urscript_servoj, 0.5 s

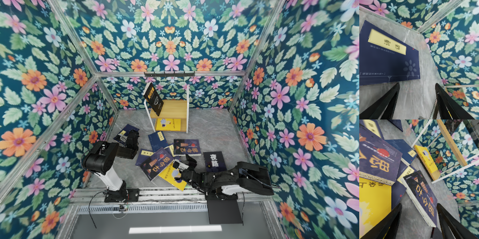R joints 77 71 13 23 52 -18, 186 -85 93, 88 31 -37, 48 -54 69, 68. L joints -10 99 29 46 -33 -70, 405 328 75, 84 41 -36, 52 -39 76, 70. Camera -120 -48 891, 64 -1 -77, -2 -100 0
servoj([1.3481, 1.2453, 0.2238, 0.4035, 0.9094, -0.3216]) # right
rq_move(72) # right
servoj([-0.1712, 1.7301, 0.5129, 0.8069, -0.5681, -1.2204]) # left
rq_move(68) # left

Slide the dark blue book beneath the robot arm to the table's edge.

servoj([1.5624, 1.4693, 0.4265, 0.2313, 1.0481, -0.3546]) # right
rq_move(107) # right
servoj([-0.1944, 1.7620, 0.6107, 0.6372, -0.6216, -1.5986]) # left
rq_move(88) # left
